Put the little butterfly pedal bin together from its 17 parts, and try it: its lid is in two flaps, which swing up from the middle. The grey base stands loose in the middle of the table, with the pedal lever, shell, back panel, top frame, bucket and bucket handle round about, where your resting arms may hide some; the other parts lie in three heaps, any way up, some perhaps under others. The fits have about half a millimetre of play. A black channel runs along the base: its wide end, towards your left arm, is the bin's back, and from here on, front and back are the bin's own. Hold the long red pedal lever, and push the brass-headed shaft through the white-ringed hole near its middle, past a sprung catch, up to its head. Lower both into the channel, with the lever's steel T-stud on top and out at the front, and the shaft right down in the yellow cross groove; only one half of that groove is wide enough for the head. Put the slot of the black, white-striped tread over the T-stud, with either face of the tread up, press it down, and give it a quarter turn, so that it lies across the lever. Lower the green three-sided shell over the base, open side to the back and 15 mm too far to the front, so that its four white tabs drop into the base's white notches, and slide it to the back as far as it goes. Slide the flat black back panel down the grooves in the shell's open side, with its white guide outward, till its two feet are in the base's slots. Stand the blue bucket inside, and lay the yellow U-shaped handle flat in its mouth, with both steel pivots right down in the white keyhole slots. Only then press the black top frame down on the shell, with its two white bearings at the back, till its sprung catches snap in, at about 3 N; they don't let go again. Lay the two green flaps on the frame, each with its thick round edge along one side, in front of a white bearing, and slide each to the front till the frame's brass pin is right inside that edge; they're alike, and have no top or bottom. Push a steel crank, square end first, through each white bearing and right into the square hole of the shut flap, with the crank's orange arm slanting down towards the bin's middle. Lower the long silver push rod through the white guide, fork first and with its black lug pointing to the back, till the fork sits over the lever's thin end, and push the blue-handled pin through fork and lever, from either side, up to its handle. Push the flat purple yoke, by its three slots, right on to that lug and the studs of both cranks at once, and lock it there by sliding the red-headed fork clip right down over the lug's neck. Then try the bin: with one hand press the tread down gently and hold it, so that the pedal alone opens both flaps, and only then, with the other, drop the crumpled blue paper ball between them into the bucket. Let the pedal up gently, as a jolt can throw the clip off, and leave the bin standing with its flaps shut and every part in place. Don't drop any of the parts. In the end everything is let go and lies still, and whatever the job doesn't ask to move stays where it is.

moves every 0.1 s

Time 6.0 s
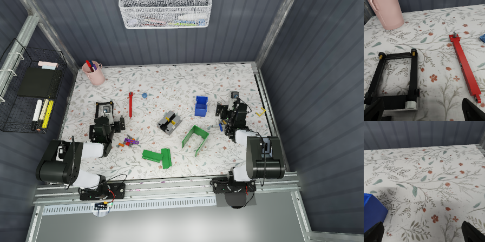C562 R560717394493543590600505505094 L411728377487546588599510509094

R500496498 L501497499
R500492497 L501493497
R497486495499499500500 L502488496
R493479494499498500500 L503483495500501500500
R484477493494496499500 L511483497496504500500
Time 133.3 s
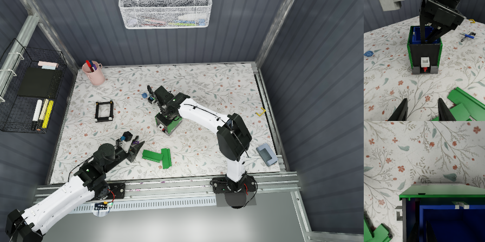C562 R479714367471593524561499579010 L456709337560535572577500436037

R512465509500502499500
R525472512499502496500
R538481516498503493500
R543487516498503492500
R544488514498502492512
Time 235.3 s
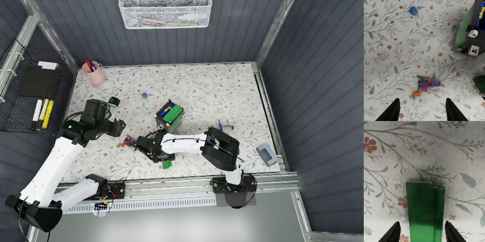C562 R481737326502599515599496514054 L434691349518583553594500467055

R506514498499500497500
R506514498499500497500
R506512498499500497500
R503508499
R501503500
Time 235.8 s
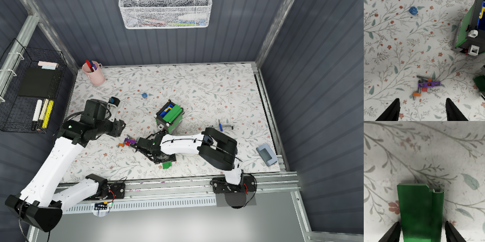C562 R483740326504599514599494514054 L434691349518583553594500467055

hold
hold
hold
R501500500500500500483
R501500500500500500483
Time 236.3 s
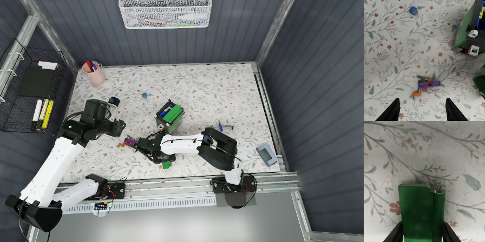C562 R483740326504599514599494514047 L434691349518583553594500467055

R501500499499500500491
R501499499499500500493
R501499499500500500493
R501499500500500500493
R501489500500500499504
R501479500
R500471501500494500490
R497463502500489502490
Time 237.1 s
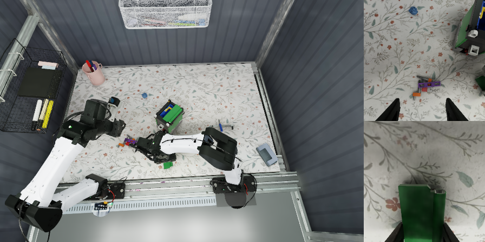C562 R484738326507599513598491517044 L434691349518583553594500467055

R496464503500482503504
R496467503500477504500
R496474502500474503500
R496479502500472503500
R496484502500471503500
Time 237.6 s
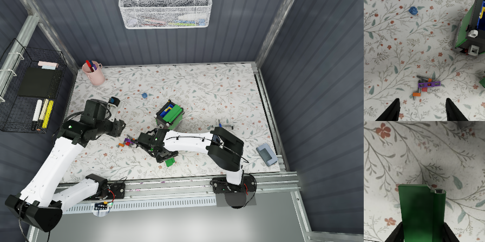C562 R485732326503599513592492539044 L434691349518583553594500467055

R497487502500471503500
R497492501500471503500
R496496501501471504500
R494499502501470505500
R493501502502470506500
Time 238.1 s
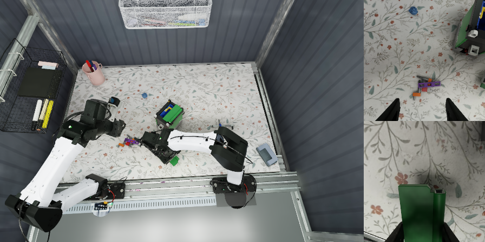C562 R487733326501599510571492570044 L434691349518583553594500467055

R491503503502471507500
R490504503503471507500
R488499503503479507500
R486498503503486508500
R486498503502492508490
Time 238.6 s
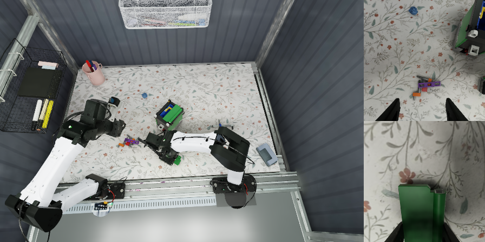C562 R488738327498599511550492586044 L434691349518583553594500467055

R487499503502495507490
R488499503501497506490
R488500503501498506504
R490503502501498505500
R491504501501499505490
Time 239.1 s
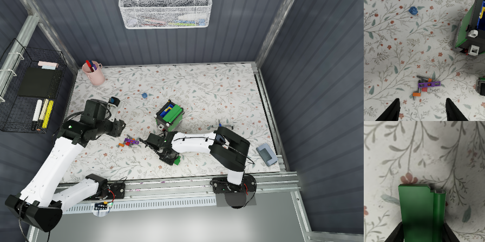C562 R488740327495599511547492588044 L434691349518583553594500467055

R491502501500499504490
R490500501500499504504
R490500501500499504500
R491499501500500504490
R492499500500500503490
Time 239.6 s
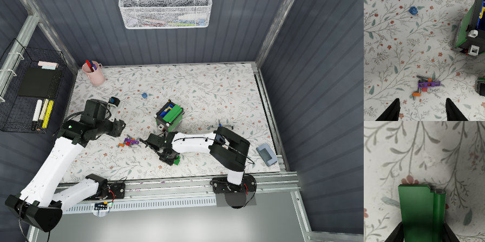C562 R487740327494599512547493588044 L434691349518583553594500467055

R493499500500500503490
R494499500500500503504
R495500500
R497500500500500501490
hold
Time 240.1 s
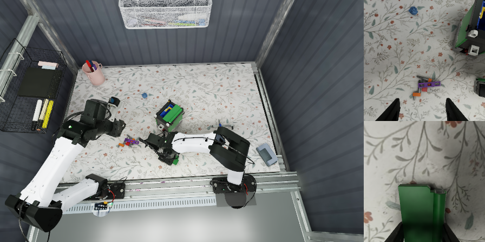C562 R485740327491599512547494588044 L434691349518583553594500467055

hold
R500500500500500500504
R500500500500500500515
R500500500500500500514
R500500500500500500510
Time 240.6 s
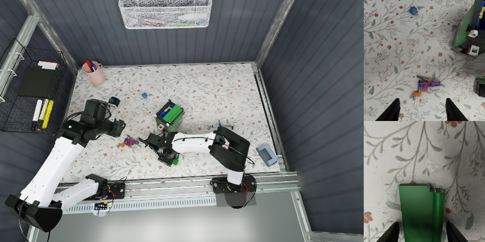C562 R485740327491599512547494588057 L434691349518583553594500467055

hold
hold
hold
R500491499 L507504501499505502511
R501482499 L514508501498511503511
R503473501501501503500 L521512501498518504507
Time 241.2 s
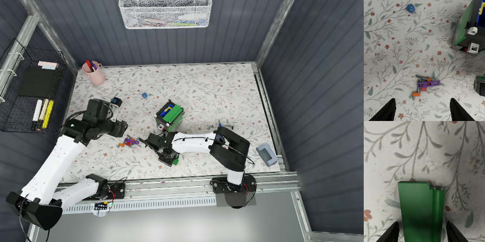C562 R486739327493599511547494588058 L436693349519585550593501463065

R504465505503502507500 L526513500498522504500
R508459510506503515500 L529513500499525504500
R513459514508505520500 L531514499500527503500
R518466515510505521500 L531515498500528503500
R514468516511505523500 L531515496500528502500
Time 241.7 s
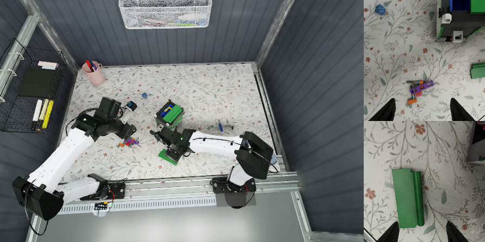C562 R492727330476595518553497585058 L445699349526588539578504438066

R511470516513504524500 L532515495500528502500
R510470517514504525500 L531516494500529502500
R510470516516504525500 L531516492500529501500
R509469516517504525500 L530517491500529501500
R509470515518504525500 L530517489500529500500
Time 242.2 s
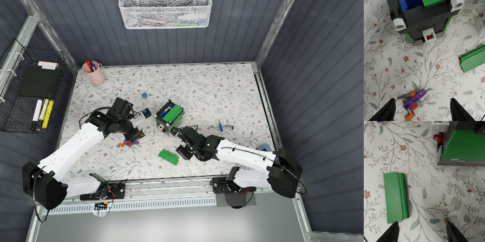C562 R501721335454582534560500580058 L455706347533590527554505416066

R510470516518504525500 L530517488500529499500
R511471515519504525500 L530517487500529499500
R511471514520504524500 L529518485500529498500
R510472512522503523500 L529518484500529498500
R510472512522503522500 L528518483499529498500
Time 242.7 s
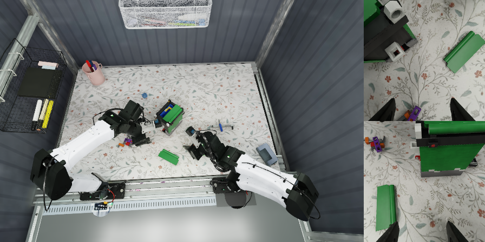C562 R509716338439560552565501576058 L465714343539591514524505403066

R509473511521503520500 L528518482499529497500
R507473510520503519500 L527518480499529496500
R501476507515501514500 L526516479499529495500
R498478506511500510500 L525517477499529495500
R495480505507500507500 L524518476499529495500
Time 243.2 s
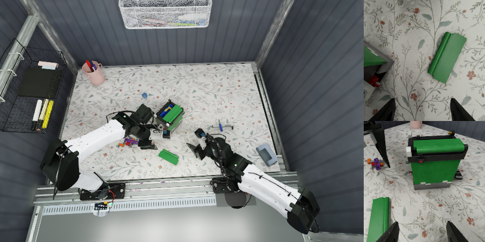C562 R512713341433542561568501574058 L474721338542591500491504400066

R496484504506500505500 L523518474498528495500
R497486503505500505500 L517512480498521495500
R498487504505500504500 L515511481498519495500
R498488503504500504500 L513510482498518495500
R499492501503500503500 L512511480497518495500
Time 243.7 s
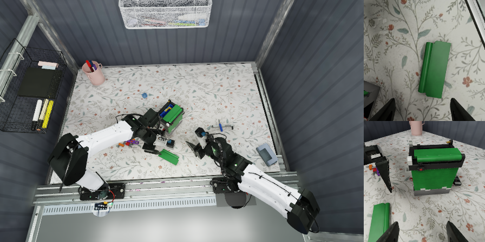C562 R511710341431537563567500574058 L479726333543590491468505405066

R499495500 L510510482496515496500
L507509484496511497500
L507509487497509497500
R501503500 L506509487497507497500
R501503500 L505510487496507497500
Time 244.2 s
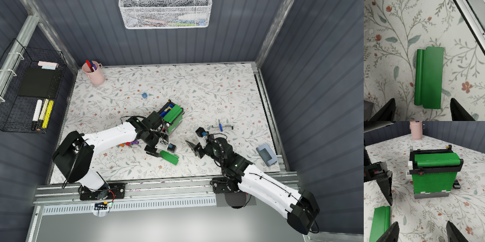C562 R511708342431535563567500574058 L482729330544589487459506409066

R501502500 L505510488496506498500
L506509488496506498500
L505507489496505498500
L503504490496504498500
L502503490496503498500
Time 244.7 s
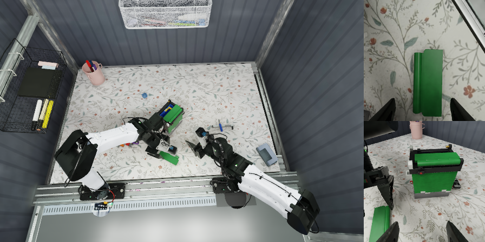C562 R511708341431535563567500574058 L483731330544589485456507410066

L501502490496503498500
L501502490496503499500
L501501491496503499500
L501501492496503499500
L500501494497502499500
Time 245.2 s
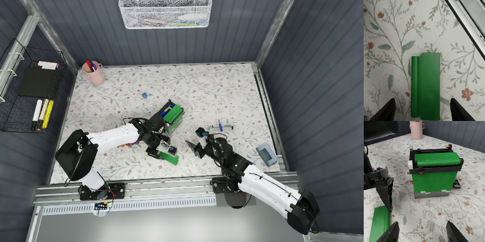C562 R511708341431535563567500574058 L484731328545587483455506411066

L499501496
L499501498
hold
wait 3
L500505500
L502509500
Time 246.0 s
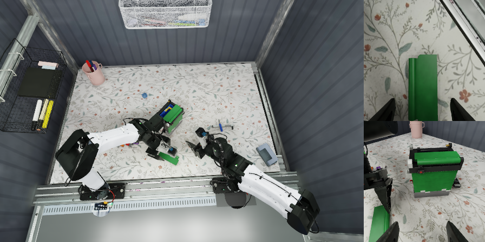C562 R511709341431536563568500574058 L483732327545587481454504411066

L503513500499500501500
L505513500
L506508502
L506506502
L506505502
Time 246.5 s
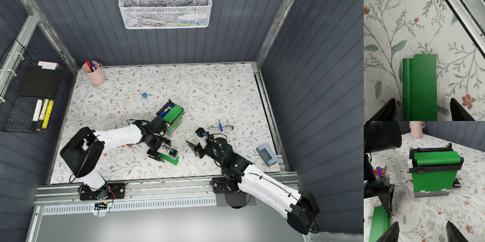C562 R511709341431536563568500574058 L484737327544587479453502412066

L505507501
L505506501
L505506502
L505506502
L505504502
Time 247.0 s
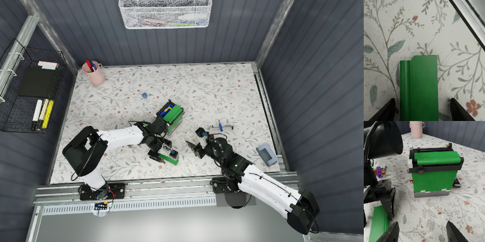C562 R511709341431536563568500574058 L485739326544587479452503412066

L504502502
L504500502
L503500502
L502500502
L502500502
L502500502
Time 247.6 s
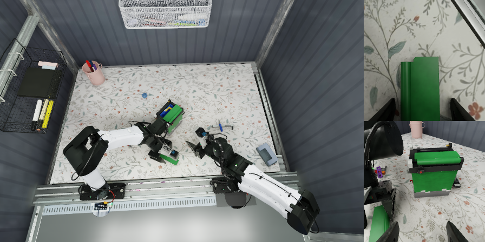C562 R511709341431536563567500574058 L485740326545587479453503412066

hold
hold
hold
hold
L500500500500500500471
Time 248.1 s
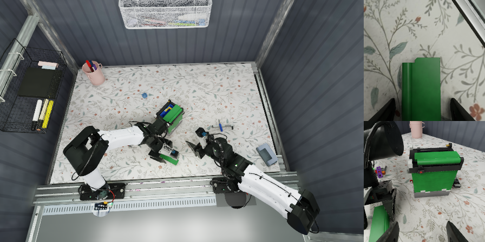C562 R511709341431536563567500574058 L485740326545587479454503411060

L500500500500500500471
L500500500500500500484
L499500500500500500493
L499500500500500500493
L499500500500500500493
L499491500
L500482500
L500468506500497500490
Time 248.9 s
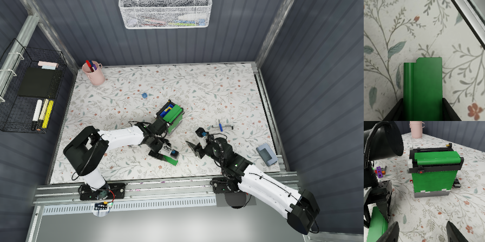C562 R511709341431536563567500574058 L485739326544587479454501411045

L501455511500494500490
L500441520500487500490
L496435524498481501490
L488435525496475503490
L483437522495473504490
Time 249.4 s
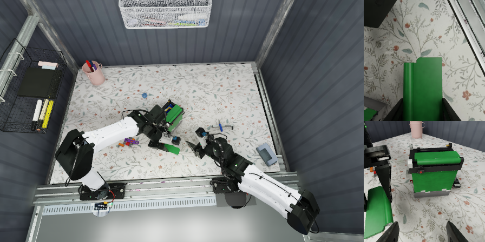C562 R511709341431536563567500574058 L486719334548586485470501405044

L478440517494472505504
L476440515494472505500
L474443514494472504490
L474445513494472503490
L476453513494472503490
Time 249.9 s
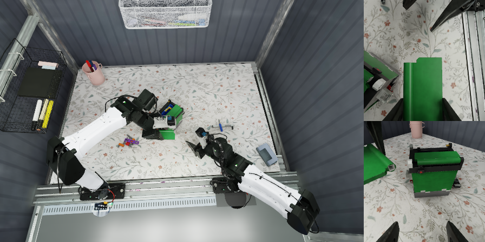C562 R511709341431536563567500574058 L480699340549587494502492400045

L479459515495471502490
L485469521495471502490
L490477527496471501490
L496485535496471500490
L501495541496471500490
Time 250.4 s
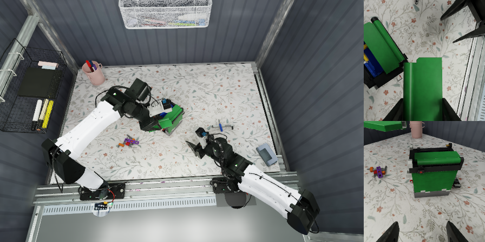C562 R511709341431536563567500574058 L477690347549587503532486406045

L504503546496471500490
L507503550497471498490
L508500553499470496490
L508498552501472495490
L506495542503478496490
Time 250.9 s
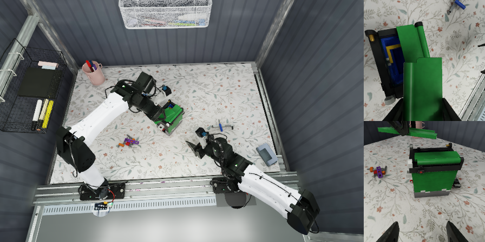C562 R511709341431536563567500574058 L480696362546588511562477425044

L505495537503481496490
L503494535504483496490
L502495534504484496490
L501495532504486497490
L501493526505489498490
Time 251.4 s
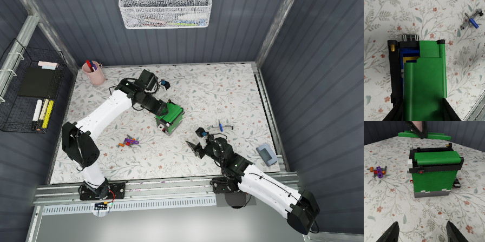C562 R511709341431536563567500574058 L481699370545588516574473438044

L501493522506493498490
L500495518506495498490
L499497516506496498490
L498501515505496499490
L497505513504496500490
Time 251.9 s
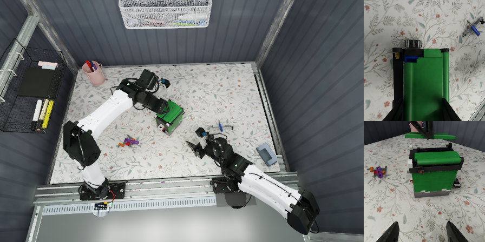C562 R511709341431536563567500574058 L482700372546587519575473440044

L497504513504496500490
L497502512504497500490
L497500512504497500490
L496498512504497500490
L496499511504497500490
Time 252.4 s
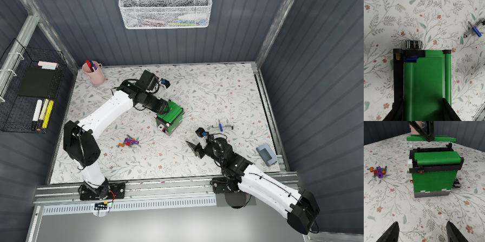C562 R511709341431536563567500574058 L482701373546586519576473441044

L496499510504498501490
L496499510504498501490
L497497509503498500490
L498498507
L499498504
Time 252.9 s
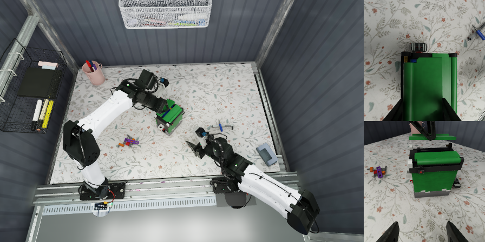C562 R511709341431536563567500574058 L481701375545586523577475442044

L500499502
L501499500
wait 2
L500502500
L500505500501500500490
L499508500
L498510499501500499490
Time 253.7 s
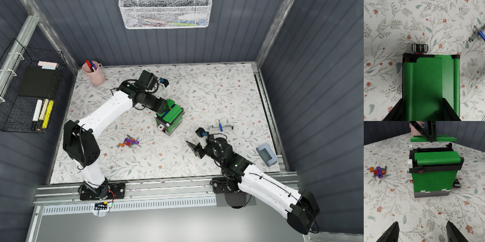C562 R511709341431536563567500574058 L481703376545586523577475442044

L498509499
L499506499503499498490
L499499500503500498490
L500494500503500498490
L500490499503500498490
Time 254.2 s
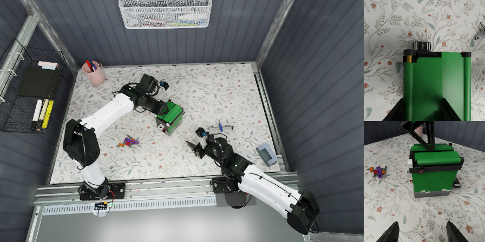C562 R511709341431536563567500574058 L481707376545586524578475442044

L499491499
L499491498
L499491498
L499491498
L499492498
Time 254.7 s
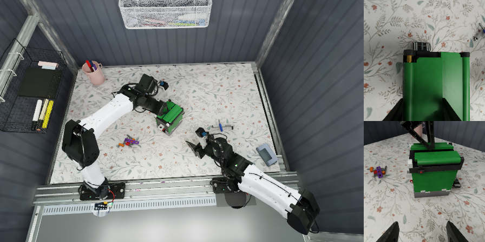C562 R511709341431536563567500574058 L481706375546586524577475442044

L500494499
L500496500
hold
L500503500
L500503500
L500503500
L500503500
L500503500
L500503500
L500503500
L500503500
L500503500
L500503500
L500503500
L500503500
L500503500
L500503500
L500503500498500500490
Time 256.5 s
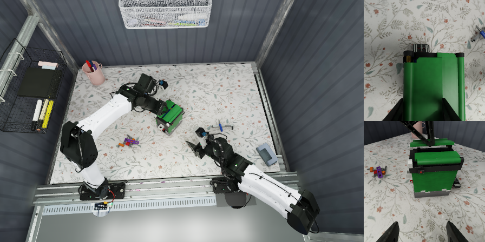C562 R511709341431536563567500574058 L481704375547585526577475441044

L500503500
hold
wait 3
L499499499
L499500498
L499500498
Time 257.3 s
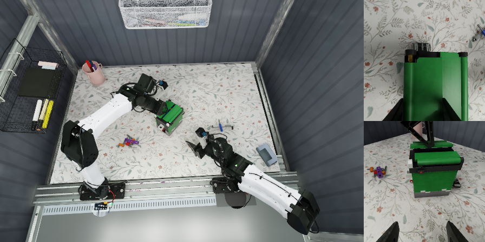C562 R511709341431536563567500574058 L480705376546585525577475442044

L500500498
L500501498
L500502498
L500503498
L500504498
L500504499
L501505500
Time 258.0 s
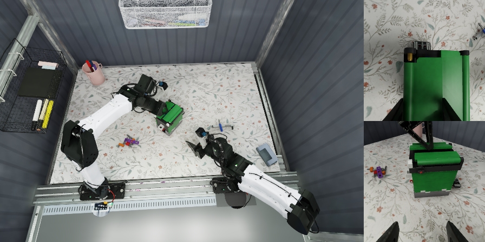C562 R511709341431536563567500574058 L480707375546585524577474442044

L501504501
L501502500
hold
hold
L501502500
hold
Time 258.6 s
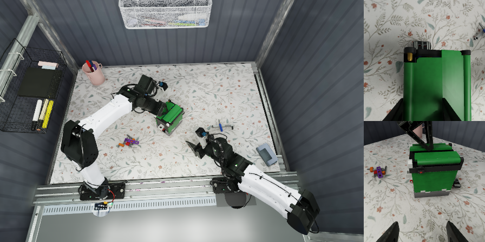C562 R511709341431536563567500574058 L480707375546585524577474442044

hold
hold
hold
hold
L501500499
L502501498
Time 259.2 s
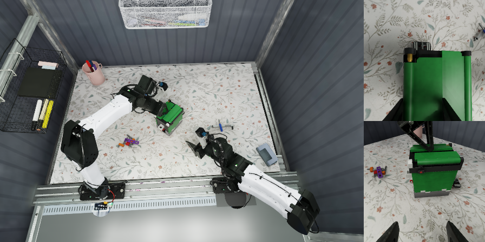C562 R511709341431536563567500574058 L480707375547585525577474442044

L502501499
L501501500
L502500501
L503499503
L503500502
L503499502
L503499502
L503499502
L503499503
L503499502
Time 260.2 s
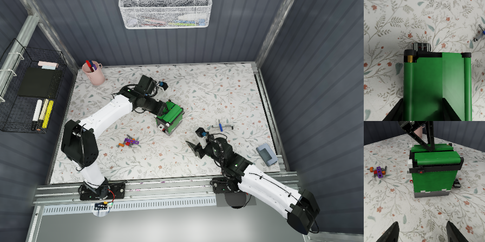C562 R511709341431536563567500574058 L481707376547585525577474442044

L502499502
hold
hold
hold
hold
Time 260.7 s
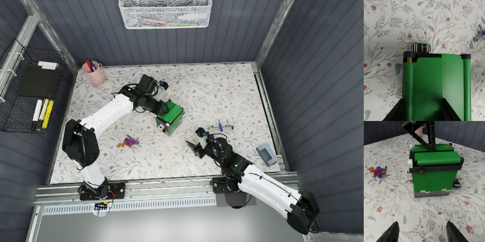C562 R511709341431536563567500574058 L481707376547585524577474442044

L500500503500500500508
L501500505
L502500506
L503500507
L503500507
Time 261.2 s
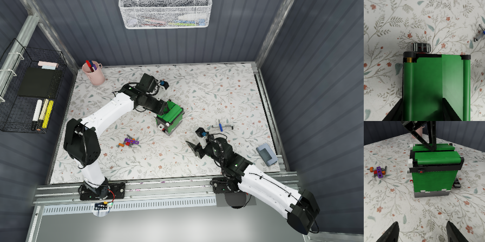C562 R511709341431536563567500574058 L481707377546586523578474443045

L502500506
L501500505
L500500504
L500500504
L500500504
L500500504
L500500503
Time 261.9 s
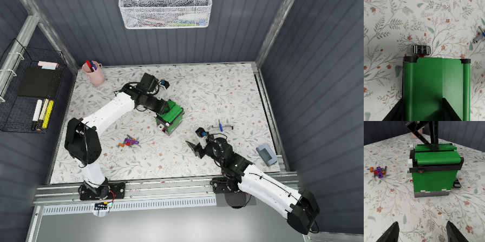C562 R511709341431536563567500574058 L482707377547585524577474442045

hold
hold
L500500501500500499514
L500500501500500499510
L500500500500500499505
